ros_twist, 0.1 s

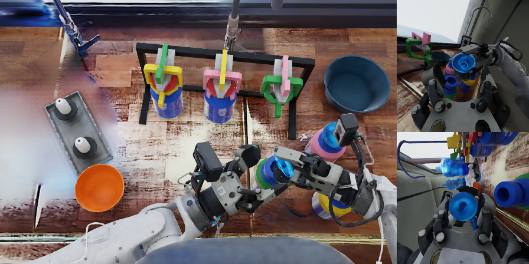R 392 -132 214, 47 87 -18, -8 -16 -98, 64. L 375 -117 215, 48 -85 23, -85 -37 38, 84. Camera 166 20 893, 38 0 -92, 0 -100 0

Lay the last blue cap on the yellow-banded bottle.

right_twist: {linear: {x: -0.025, y: -0.051, z: -0.003}, angular: {x: -0.12, y: -0.12, z: 0.10}}
right_gripper: {position: 0.054}
left_twist: {linear: {x: -0.037, y: 0.075, z: -0.036}, angular: {x: 0.13, y: 0.06, z: 0.00}}
left_gripper: {position: 0.085}
